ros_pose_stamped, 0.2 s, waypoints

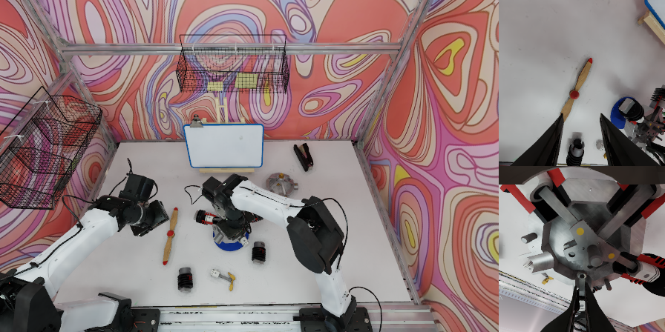R 239 -24 93, -5 -4 -100, 65 -76 0, 7. L 271 233 125, 36 -10 -93, 45 -85 27, 48. Camera -124 -58 881, 64 0 -77, -1 -100 0
right_pose: {position: {x: 0.2385, y: -0.0241, z: 0.0928}, orientation: {x: 0.939, y: 0.344, z: -0.028, w: 0.011}}
right_gripper: {position: 0.0072}
left_pose: {position: {x: 0.2710, y: 0.2326, z: 0.1250}, orientation: {x: 0.948, y: 0.254, z: 0.165, w: 0.096}}
left_gripper: {position: 0.0476}

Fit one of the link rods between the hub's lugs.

right_pose: {position: {x: 0.2415, y: -0.0241, z: 0.0936}, orientation: {x: 0.940, y: 0.340, z: -0.024, w: 0.012}}
right_gripper: {position: 0.0000}
